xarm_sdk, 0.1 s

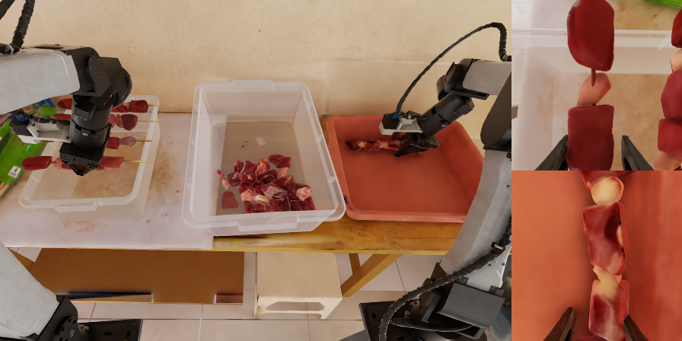R 422 -421 20, 10 35 -93, 99 -6 9, 40. L 328 342 120, 3 50 -87, 100 0 3, 46. Camera -59 11 570, 61 -5 -79, -7 -100 2
right.set_servo_cartesian([421.6, -421.0, 20.1, 174.6, -21.0, 88.6])
right.set_gripper_position(366)
left.set_servo_cartesian([327.5, 341.8, 120.1, 178.0, -29.7, 90.9])
left.set_gripper_position(416)

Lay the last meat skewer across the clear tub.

right.set_servo_cartesian([423.9, -418.7, 46.5, 174.4, -21.8, 88.3])
right.set_gripper_position(0)
left.set_servo_cartesian([325.3, 340.4, 148.1, 177.8, -29.0, 90.5])
left.set_gripper_position(421)
